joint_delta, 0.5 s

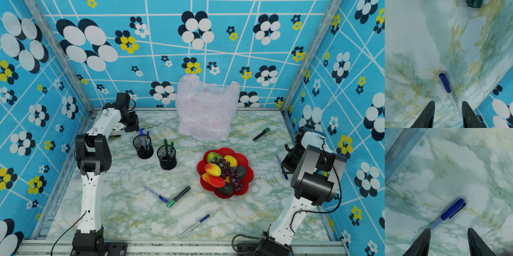R joints -27 115 83 -58 0 105, 333 -470 46, 0 0 -100, -75 67 0, 45. L joints -2 146 132 -54 10 -103, 581 260 48, 36 -17 -91, 92 19 33, 33. Camera -112 -46 885, 63 1 -77, 1 -100 -1

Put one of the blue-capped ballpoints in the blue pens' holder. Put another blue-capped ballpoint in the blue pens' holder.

R500517487534502506499 L497513492530495488498
